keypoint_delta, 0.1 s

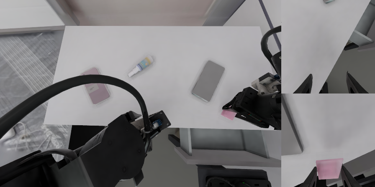R 300 338 12, 0 100 -7, 81 -4 -58, 40. L 5 311 -33, 53 81 25, 49 -6 -87, 57. Camera 553, -1 98 21, 100 1 0

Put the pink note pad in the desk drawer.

R519493445538499495460503529 L504472595485515509467506514
